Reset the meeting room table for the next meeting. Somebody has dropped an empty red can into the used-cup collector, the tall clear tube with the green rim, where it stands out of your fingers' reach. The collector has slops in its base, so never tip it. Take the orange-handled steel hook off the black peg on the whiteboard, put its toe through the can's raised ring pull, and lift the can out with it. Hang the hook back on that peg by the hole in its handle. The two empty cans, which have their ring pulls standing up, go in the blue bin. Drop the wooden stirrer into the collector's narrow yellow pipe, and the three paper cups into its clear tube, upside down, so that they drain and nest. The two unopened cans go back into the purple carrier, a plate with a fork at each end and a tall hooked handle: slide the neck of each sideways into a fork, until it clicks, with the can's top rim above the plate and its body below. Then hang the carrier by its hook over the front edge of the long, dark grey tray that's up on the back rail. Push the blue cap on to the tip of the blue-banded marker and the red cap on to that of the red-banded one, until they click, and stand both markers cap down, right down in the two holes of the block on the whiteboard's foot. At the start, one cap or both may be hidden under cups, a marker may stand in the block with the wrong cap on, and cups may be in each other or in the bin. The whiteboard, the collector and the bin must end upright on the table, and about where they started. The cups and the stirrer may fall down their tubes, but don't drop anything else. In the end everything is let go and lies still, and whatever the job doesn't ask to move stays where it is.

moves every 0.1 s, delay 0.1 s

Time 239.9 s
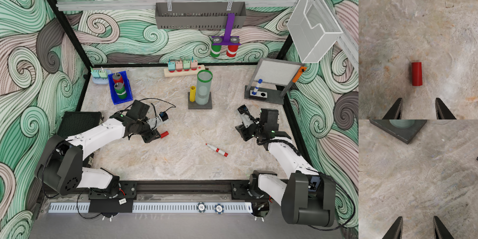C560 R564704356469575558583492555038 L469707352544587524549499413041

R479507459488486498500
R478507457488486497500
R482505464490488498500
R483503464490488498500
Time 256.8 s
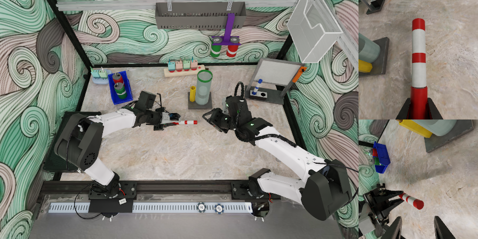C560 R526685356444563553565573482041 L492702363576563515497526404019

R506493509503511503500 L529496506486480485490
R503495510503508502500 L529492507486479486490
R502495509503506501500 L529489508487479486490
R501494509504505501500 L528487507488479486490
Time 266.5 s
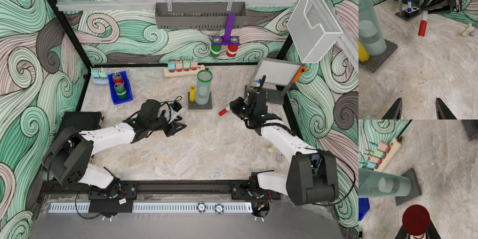C560 R560690379477563575573562470017 L499691357582549531541488410042

R539489513506505491490
R541489514507505491490
R539490515507505491490
R539491515507505491490
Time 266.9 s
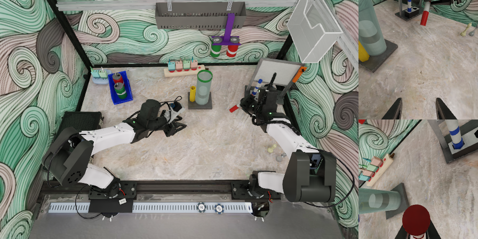C560 R571688382487561578575557468017 L499691357582549531541488410042

R540490516507505491490
R539488516507505491490
R541487516508506491490
R542487516508506490490
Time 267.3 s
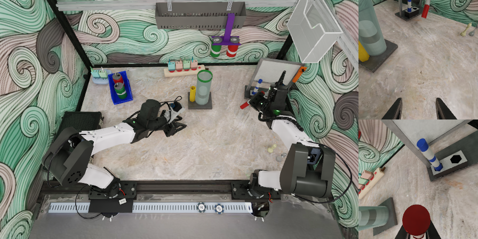C560 R585687386498559581578552464017 L499691357582549531541488410042

R543488515508507490490
R544487517508508490490
R543487519508509490490
R543486520508509490490
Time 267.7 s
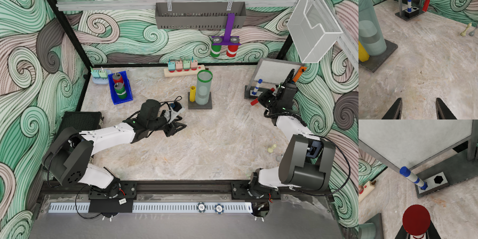C560 R598686390510555583579546460017 L499691357582549531541488410042

R539485527509509490490
R535484533509508489490
R529484534509507490490
R523494530508506493490
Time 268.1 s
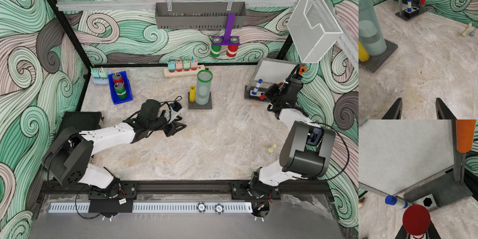C560 R609685399521550584580541456017 L499691357582549531541488410042

R516502525506504495490
R512507521504503496490
R509507518503502497490
R506499513504502498490
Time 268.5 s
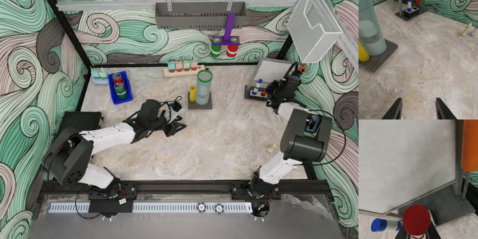C560 R613689406525548584580538454017 L499691357582549531541488410042

R504498510504501498490
R503500508504501499490
R502503507503500499490
R501504505
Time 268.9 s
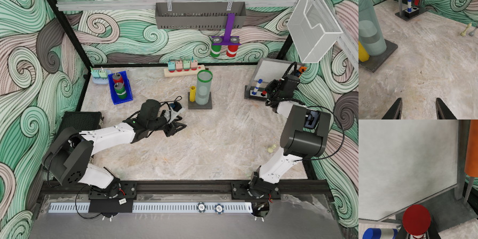C560 R614691408526547584580538454017 L499691357582549531541488410042

R501503505
R501503504
R500505503
R500506502501501500490
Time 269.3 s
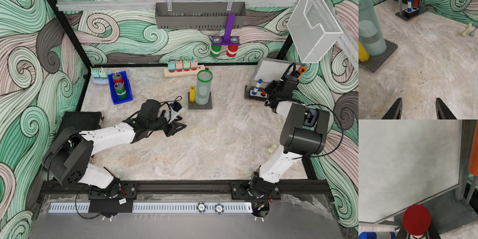C560 R614692409526547584580538454017 L499691357582549531541488410042

R500505501
R499504500
R499503500
R499502500
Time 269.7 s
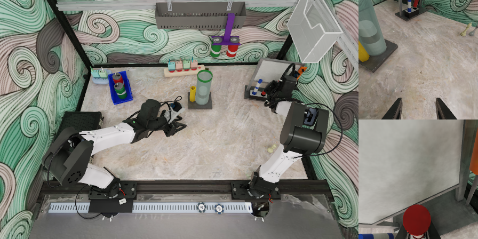C560 R614692409527547584580537454017 L499691357582549531541488410042

R499502500
R500502500
R499503500
R500503499
R499504498
R499504498
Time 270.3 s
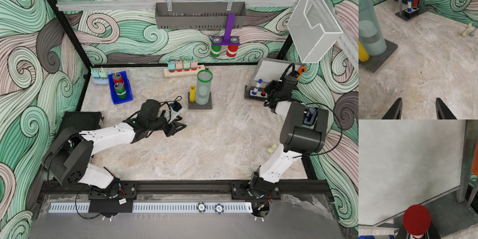C560 R614692409527546585581538454017 L499691357582549531541488410042

R500503498
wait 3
R500506500499500501490
R500512500498500502490
R500516500497500502490
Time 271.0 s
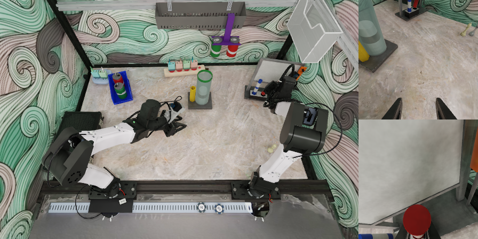C560 R614694409527547584580538453017 L499691357582549531541488410042

R500517499496500502490
R499514499496499501490
R499517498495499501490
R499518497494499501490
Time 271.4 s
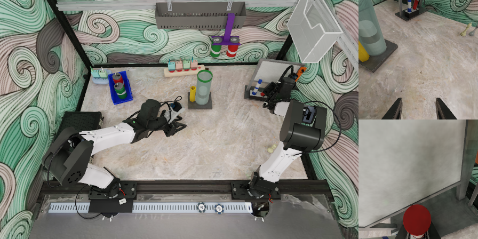C560 R614696410527547584580538453017 L499691357582549531541488410042

R498520496494498501490
R498520496493497500490
R498521496492496498490
R498521496491495495490
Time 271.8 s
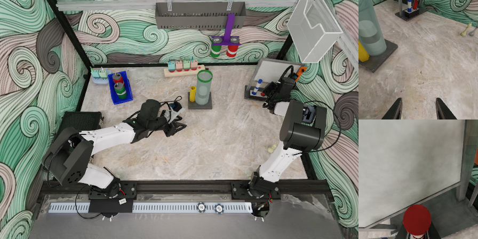C560 R614696410528546584580538453017 L499691357582549531541488410042

R498521495490494494490
R498521495490494493490
R498520495490494493490
R498516496491493492490
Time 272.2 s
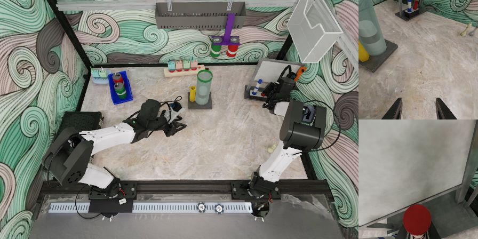C560 R614696410527546584583532455017 L499691357582549531541488410042

R499512497492493490490
R496513499492492488490
R494514501492491487490
R495515501493492488490
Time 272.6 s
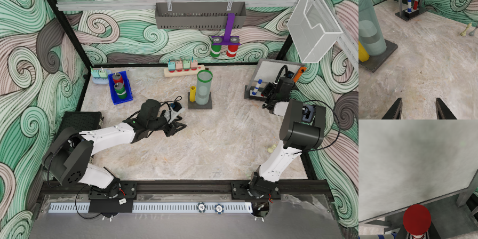C560 R613696411526546585589524460017 L499691357582549531541488410042

R494514501493492488490
R494513500493492488490
R493512500493493489490
R493511500493493490490
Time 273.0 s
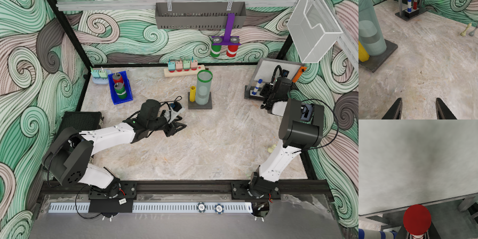C560 R611698412524546586594512467017 L499691357582549531541488410042

R493508499495494492490
R496505499496496494490
R498504499497497496490
R499503499498498497490
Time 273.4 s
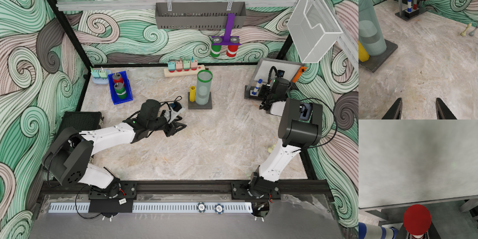C560 R610699412523547585595507470017 L499691357582549531541488410042

R499503499498499498490
R499503499
R499502499
R499502499
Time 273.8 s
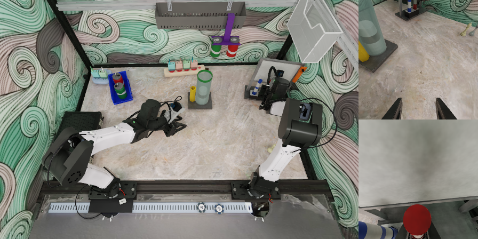C560 R609699412523547585596505471017 L499691357582549531541488410042

R500502499
R500502499
R500502499
hold
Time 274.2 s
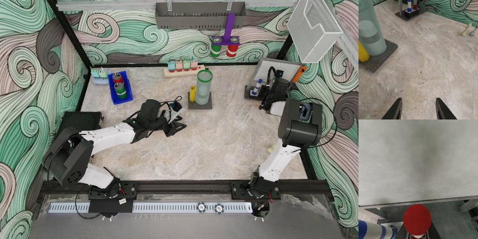C560 R609699412523547585596504471017 L499691357582549531541488410042

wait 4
R499501500499499499490
R498503500498498498490
R498504501498497497490
R498504501498498497490
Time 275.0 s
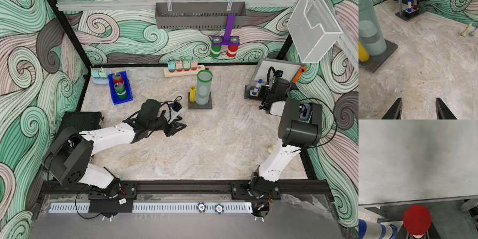C560 R609700412523548585596503472017 L499691357582549531541488410042

R499503501
hold
R500500500500499499517
R500500501500499500517
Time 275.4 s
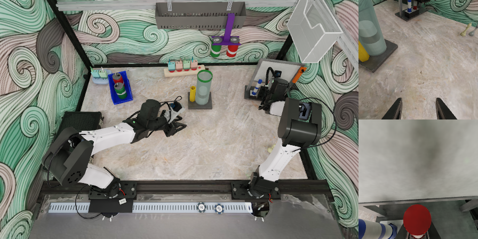C560 R609701412523549584596501473019 L499691357582549531541488410042

R500500500500499500515
hold
hold
hold
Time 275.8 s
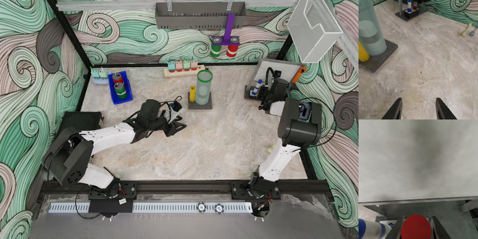C560 R609701412523549584596501474033 L499691357582549531541488410042

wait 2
R498498492
R495497484
R492496471
R490487465501500500500
R490478464
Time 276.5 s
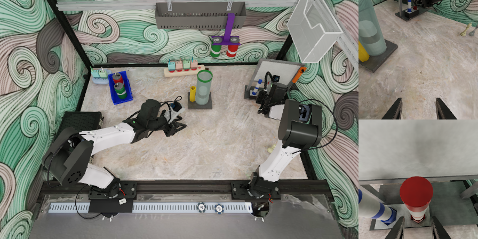C560 R606705403522554582597501474033 L499691357582549531541488410042

R491477467503500499500
R492483470501500500500
R491481467501500500500
R490475462503500499500
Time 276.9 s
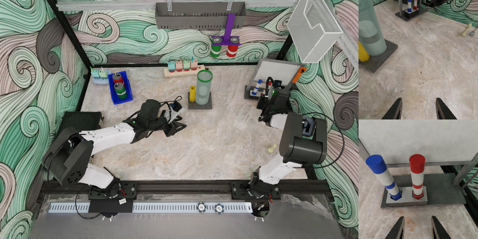C560 R604699394522552583597501474033 L499691357582549531541488410042

R492479471503500499500
R496485485
R499496495
R499503496
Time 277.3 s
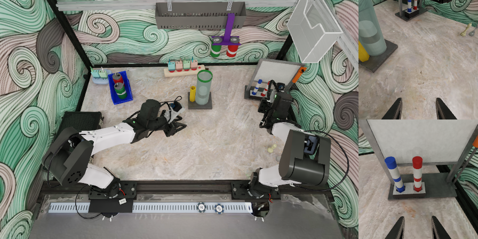C560 R602693387523548585597501474033 L499691357582549531541488410042

R499501497
R500500497
R500500498
R500499498
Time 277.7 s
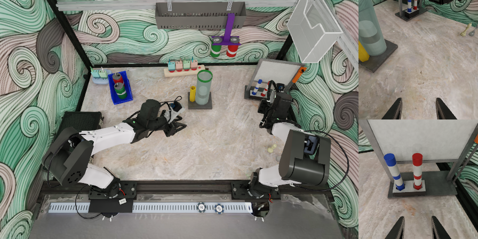C560 R602694387522549584597500474033 L499691357582549531541488410042

R500498499
R500497500
R500496500
R500497500
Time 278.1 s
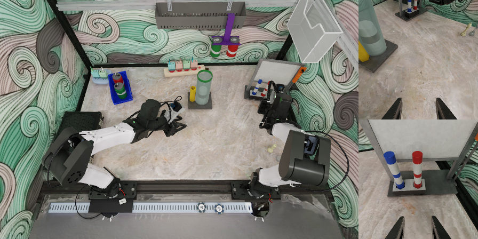C560 R602694386522549584597500474033 L499691357582549531541488410042

hold
hold
hold
hold
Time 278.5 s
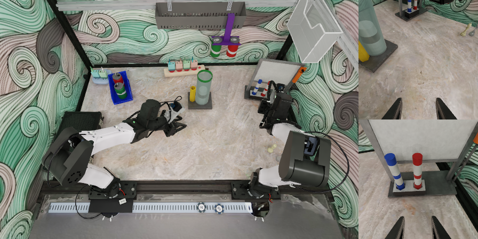C560 R602693386522549584597500474033 L499691357582549531541488410042

hold
hold
hold
hold
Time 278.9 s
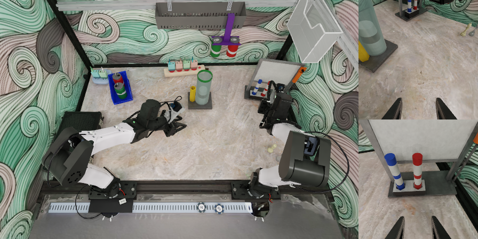C560 R602693386522549584597500474033 L499691357582549531541488410042

hold
hold
hold
hold
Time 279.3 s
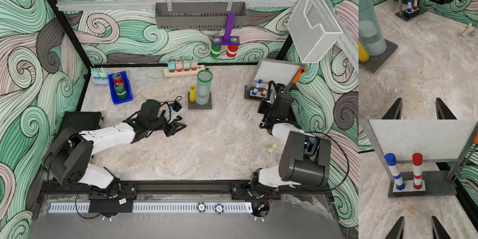C560 R602693386522549584597500474033 L499691357582549531541488410042

hold
hold
hold
hold
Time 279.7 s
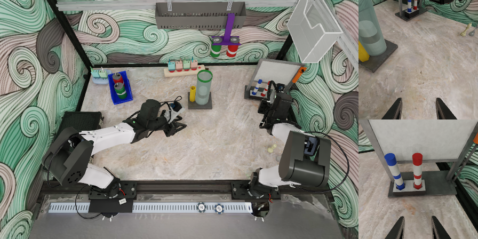C560 R602693386522549584597500474033 L499691357582549531541488410042

done
